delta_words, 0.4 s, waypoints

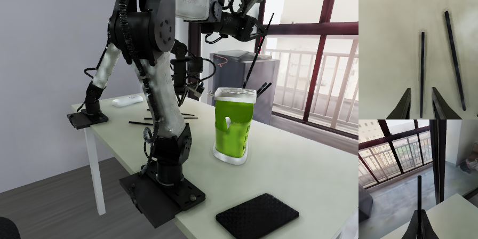R 252 -3 723, 96 18 23, 19 20 -96, 5. L 3 308 1013, 0 100 1, -31 1 -95, 30. Camera 362, 0 36 93, 100 0 0

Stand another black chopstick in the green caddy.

R left 9 down 70 away 10 tipnear 1 tipleft 1 close 5 L down 29 near 2 tipleft 1 open 1
